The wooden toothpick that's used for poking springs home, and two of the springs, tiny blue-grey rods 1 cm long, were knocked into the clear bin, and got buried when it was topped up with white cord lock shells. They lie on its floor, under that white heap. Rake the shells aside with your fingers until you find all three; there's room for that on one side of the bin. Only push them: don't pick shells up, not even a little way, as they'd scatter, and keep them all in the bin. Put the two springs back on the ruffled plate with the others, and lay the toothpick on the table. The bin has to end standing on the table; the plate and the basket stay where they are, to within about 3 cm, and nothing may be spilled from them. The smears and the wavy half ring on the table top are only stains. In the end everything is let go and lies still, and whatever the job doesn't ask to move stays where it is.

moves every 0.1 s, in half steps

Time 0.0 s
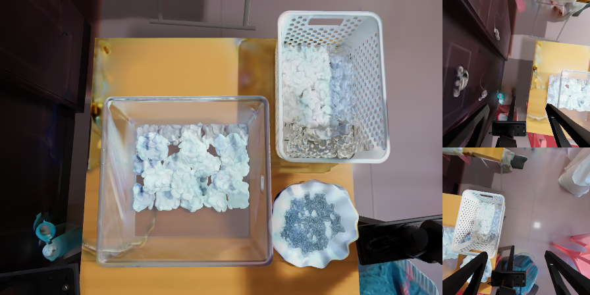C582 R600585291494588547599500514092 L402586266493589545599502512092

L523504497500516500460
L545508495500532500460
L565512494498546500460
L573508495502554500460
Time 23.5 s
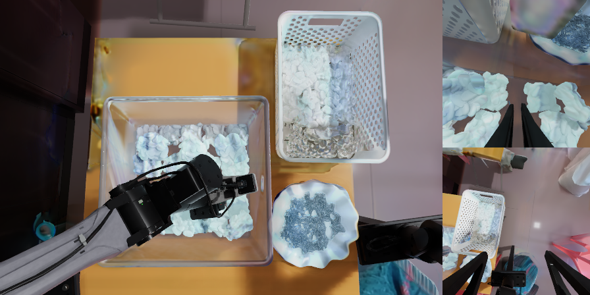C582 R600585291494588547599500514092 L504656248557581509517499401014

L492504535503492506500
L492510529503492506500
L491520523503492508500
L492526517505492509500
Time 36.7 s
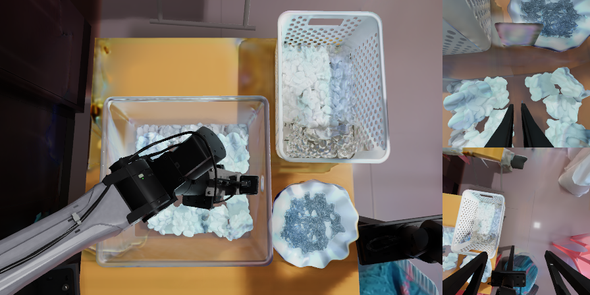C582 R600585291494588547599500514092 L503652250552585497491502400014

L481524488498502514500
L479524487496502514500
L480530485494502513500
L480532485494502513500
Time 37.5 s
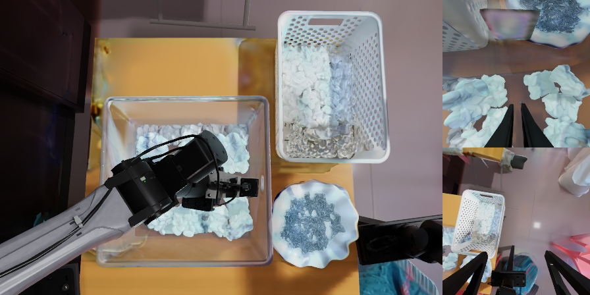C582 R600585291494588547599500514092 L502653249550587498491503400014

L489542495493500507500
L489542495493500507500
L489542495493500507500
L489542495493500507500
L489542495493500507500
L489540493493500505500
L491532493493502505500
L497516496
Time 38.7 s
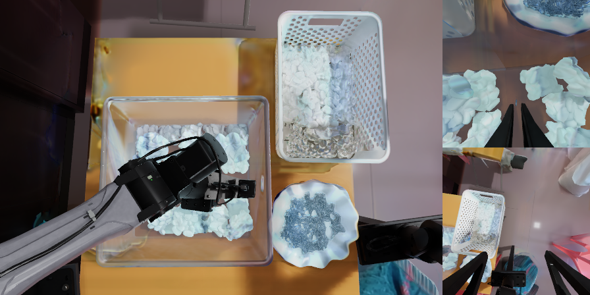C582 R600585291494588547599500514092 L500659248546588494490498401014

L504494502
L504494502
L503494504
L503494504
L503494504
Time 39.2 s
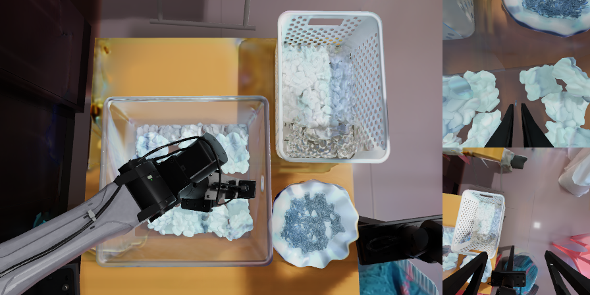C582 R600585291494588547599500514092 L501658248547588494489499401014

L502496504
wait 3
L498504504502498500500
L497510506
L496514503
L496520502
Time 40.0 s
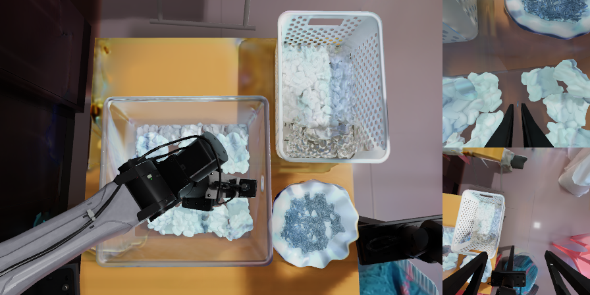C582 R600585291494588547599500514092 L501658248548588494489500401014

L494522499
L490522499
L488522497
L487522494
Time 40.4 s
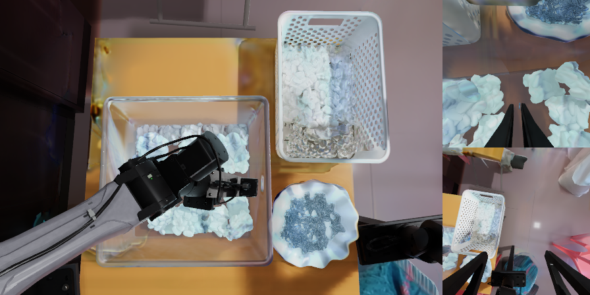C582 R600585291494588547599500514092 L502658249549587495489501401014

L487522494
L487522494
L488520497
L492514499
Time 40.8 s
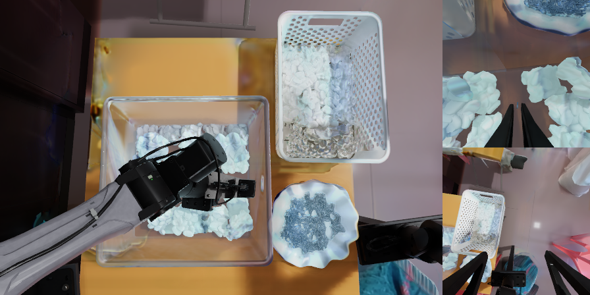C582 R600585291494588547599500514092 L501660248547588494489499401014

L496506502
hold
hold
L498502502
L498504502
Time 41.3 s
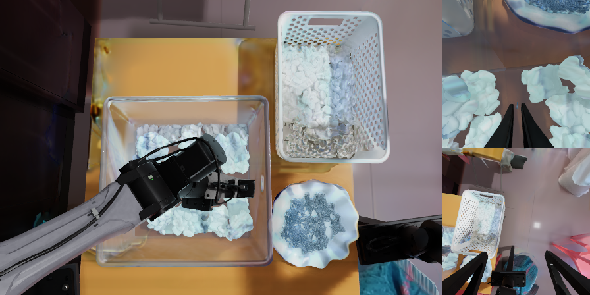C582 R600585291494588547599500514092 L501661248547588495489500401014

L498504502
L498504500
L496504500
L496504500
L496504500
L496504498
L496504500
L496504500
L496504498
L496504500
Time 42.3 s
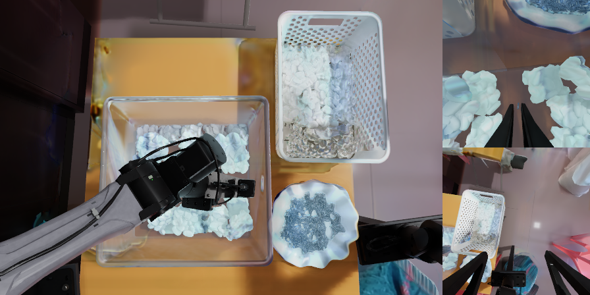C582 R600585291494588547599500514092 L501661248548588495489500401014

L496504500498500502486
L496504498498500502486
L497504496
L497504494
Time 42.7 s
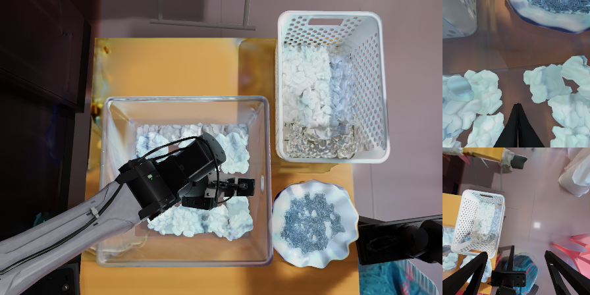C582 R600585291494588547599500514092 L501661249548588496490501401001

L499504494
L497504494
L498504496
L499504494
L499502494
L498502496
L498502496
hold
L500502496
L500502496
hold
L506472501498502498500
L512444503499504494500
L510402501499504492500
L513360506503502488500
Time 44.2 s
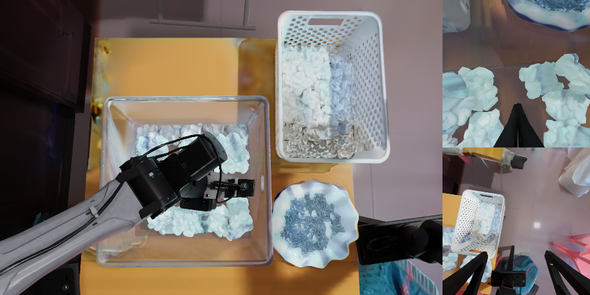C582 R600585291494588547599500514092 L499659247544589491490495401001

L507348507506498487500
L500342504508494487500
L492324501508488483500
L494358503508488485500
